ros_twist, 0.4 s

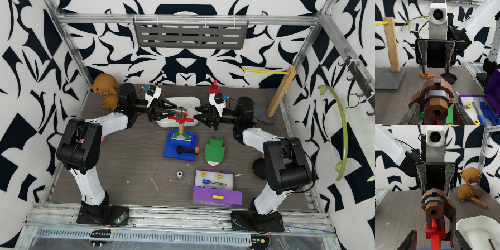R 347 -57 260, 12 99 -1, 99 -12 -2, 38. L 357 40 262, -12 -99 0, -99 12 2, 38. Camera -169 -36 925, 56 2 -82, 4 -100 0

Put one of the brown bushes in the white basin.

right_twist: {linear: {x: 0.000, y: -0.002, z: -0.003}, angular: {x: 0.00, y: 0.00, z: 0.00}}
right_gripper: {position: 0.038}
left_twist: {linear: {x: 0.000, y: 0.000, z: 0.000}, angular: {x: 0.00, y: 0.00, z: 0.00}}
left_gripper: {position: 0.033}
